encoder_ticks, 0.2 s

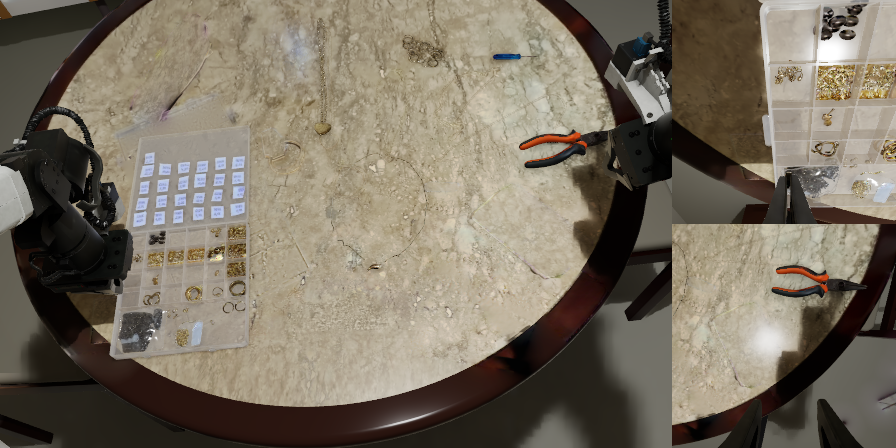R joints 0 102 88 -53 -8 -18, 420 -287 168, 39 14 -91, 34 -94 0, 40. L joints 8 103 67 -55 0 2, 307 356 54, -1 0 -100, 11 -99 0, 3. Camera 10 -17 727, 50 10 -86, 5 -99 -9
2047,3207,3044,1449,1956,1839,40,2143,3219,2816,1420,2046,2074,3

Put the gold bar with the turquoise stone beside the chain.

2047,3207,3044,1449,1956,1839,40,2141,3221,2816,1417,2047,2072,0
